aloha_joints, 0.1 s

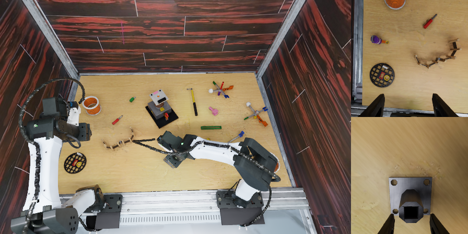R joints 58 96 58 -37 2 9, 185 -26 45, 16 18 -97, 75 -67 0, 43. L joints 11 65 71 -75 2 6, 232 343 229, 37 3 -93, 7 -100 -1, 64. Camera -108 -8 936, 50 -3 -86, -3 -100 1
[0.190, 1.128, 1.246, -1.308, 0.043, 0.107, 0.68, 1.011, 1.681, 1.007, -0.650, 0.036, 0.161, 0.47]

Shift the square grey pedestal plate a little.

[0.190, 1.128, 1.246, -1.308, 0.043, 0.107, 0.69, 1.008, 1.710, 0.996, -0.597, 0.039, 0.157, 0.47]
